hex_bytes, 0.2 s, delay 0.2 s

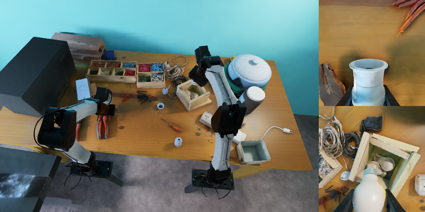R 219 740 597, 1 93 37, 76 24 -61, 45. L -281 908 486, 2 93 36, 100 0 -5, 40. Camera 935, 2 86 50, 100 -2 0

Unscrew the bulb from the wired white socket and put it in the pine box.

8378208087BC81585E9067FF805803800800800AFF
